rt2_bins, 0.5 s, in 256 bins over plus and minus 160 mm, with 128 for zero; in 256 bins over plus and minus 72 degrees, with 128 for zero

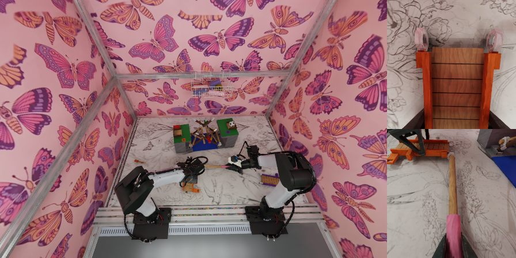R 258 -141 38, 9 88 -47, 100 -8 5, 17. L 198 107 25, 30 -3 -95, -10 -100 0, 62. Camera -121 73 886, 64 0 -77, -2 -100 -1

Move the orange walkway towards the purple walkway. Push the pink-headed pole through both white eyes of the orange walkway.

0 128 128 128 128 128 128 255 128 128 125 128 128 128 196
